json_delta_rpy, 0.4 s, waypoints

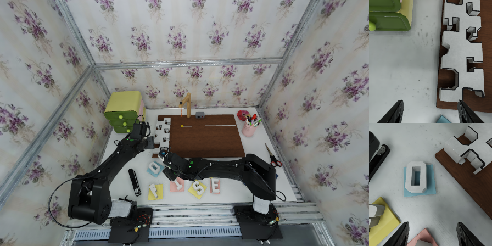R 214 125 91, 40 50 -77, 78 -63 0, 59. L 354 258 129, 59 3 -80, 6 -100 1, 67. Camera -124 35 866, 64 0 -77, -2 -100 -2

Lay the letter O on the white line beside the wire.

{"right": {"position": {"x": 8.8, "y": 54.0, "z": -13.8}, "rotation": {"roll": -0.2, "pitch": 0.3, "yaw": -0.2}, "grip": 0.62}, "left": {"position": {"x": -22.6, "y": 60.2, "z": 29.9}, "rotation": {"roll": 1.2, "pitch": -4.0, "yaw": 1.9}, "grip": 0.71}}
